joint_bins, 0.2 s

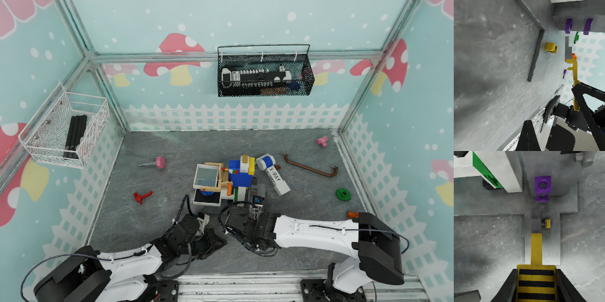R joints 69 91 59 -46 26 74, 181 -42 88, 47 1 -88, -12 -99 -7, 40. L joints -47 65 10 19 23 -75, 145 55 54, 22 -81 -55, 18 -52 84, 0. Camera -121 48 892, 63 -1 -77, -1 -100 0

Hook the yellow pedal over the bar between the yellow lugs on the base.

128 128 128 128 128 128 0 128 128 128 128 128 128 0
